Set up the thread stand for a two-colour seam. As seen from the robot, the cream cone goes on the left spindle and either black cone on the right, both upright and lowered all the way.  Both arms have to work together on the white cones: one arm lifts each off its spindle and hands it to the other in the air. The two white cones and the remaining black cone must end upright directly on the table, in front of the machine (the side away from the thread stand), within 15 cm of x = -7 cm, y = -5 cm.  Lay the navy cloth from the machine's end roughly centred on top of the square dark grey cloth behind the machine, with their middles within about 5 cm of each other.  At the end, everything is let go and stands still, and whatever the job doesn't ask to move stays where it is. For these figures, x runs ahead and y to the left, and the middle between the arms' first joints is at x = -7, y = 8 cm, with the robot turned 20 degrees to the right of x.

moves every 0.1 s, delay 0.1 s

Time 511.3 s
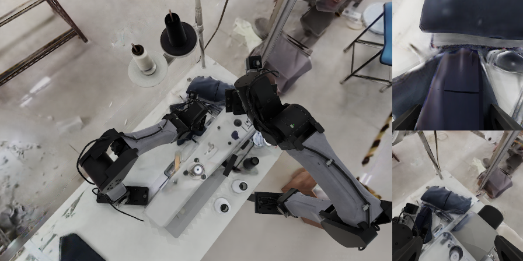C575 R535649320493571570600500510090 L491720323508586550597504477087

L503503498499497500500
L504503498499496499500
L503502498
L503501499
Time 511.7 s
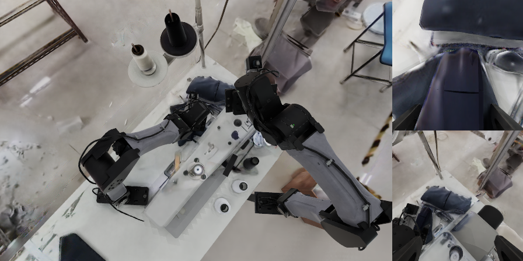C575 R535649320493571570600500510090 L491720323507586550598504480087

L503501499
L503500499
L503499500
L503498500
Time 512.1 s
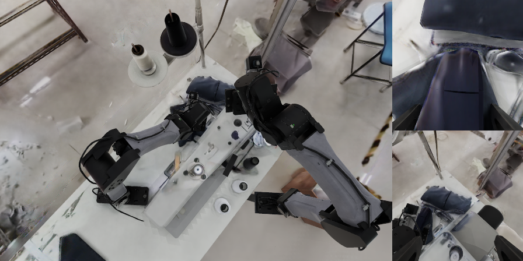C575 R535649320493571570600500510090 L492720322506586550598504481087

L502496500
L502494501
L503486501500501499500
L503478502502502498500
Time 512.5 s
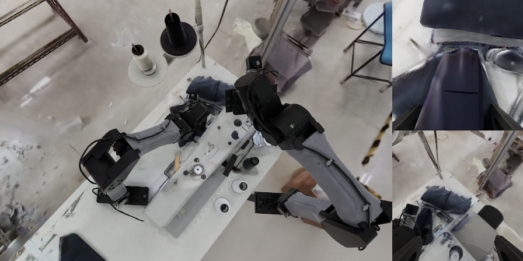C575 R535649320493571570600500510090 L491720322506587549598504482087

L504467504503503496500
L505455506505504495500
L507449511509505493500
L511444518514506491500
